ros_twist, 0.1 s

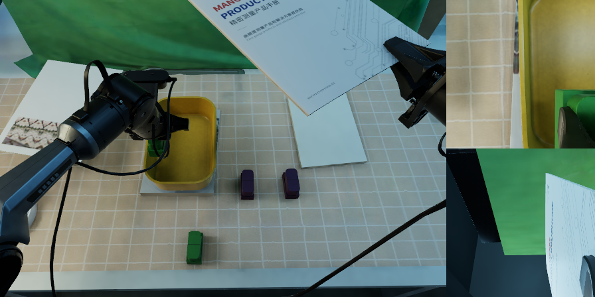R 328 -214 432, 85 53 2, -1 5 -100, 4. L 378 147 169, 39 1 -92, 0 -100 -2, 24. Camera -4 5 732, 52 1 -86, 1 -100 -1

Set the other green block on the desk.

right_twist: {linear: {x: 0.000, y: 0.000, z: 0.000}, angular: {x: 0.00, y: 0.00, z: 0.00}}
right_gripper: {position: 0.000}
left_twist: {linear: {x: -0.134, y: 0.015, z: 0.002}, angular: {x: 0.00, y: 0.00, z: 0.00}}
left_gripper: {position: 0.012}
